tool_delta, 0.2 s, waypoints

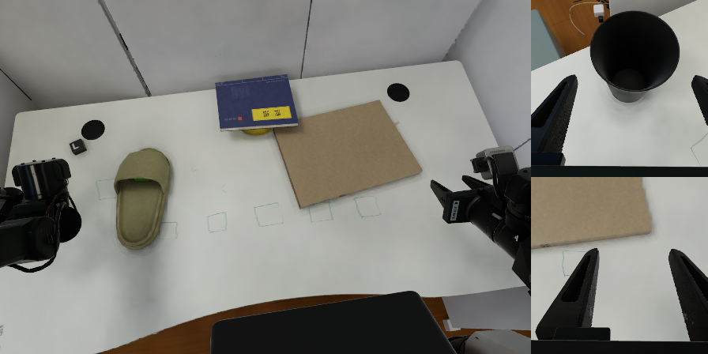R 335 583 231, -12 65 75, 99 0 15, 59. L -465 630 190, -79 56 26, 32 0 95, 96. Camera 770, 0 92 38, 100 0 0

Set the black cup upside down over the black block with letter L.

R500500500500500500501 L498499502501499500501
